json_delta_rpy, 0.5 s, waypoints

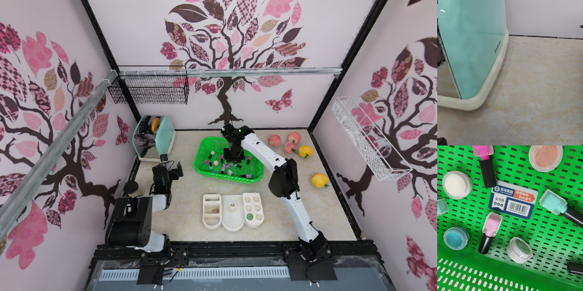R 405 3 108, 7 16 -98, 7 -99 -15, 30. L 392 323 118, 94 9 -32, 10 -100 0, 94. Camera -132 65 887, 64 0 -76, -1 -100 -1

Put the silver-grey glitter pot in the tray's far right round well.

{"right": {"position": {"x": -6.4, "y": 0.3, "z": -38.0}, "rotation": {"roll": -4.6, "pitch": 9.3, "yaw": -33.7}, "grip": 0.43}, "left": {"position": {"x": 0.1, "y": 0.1, "z": 0.1}}}
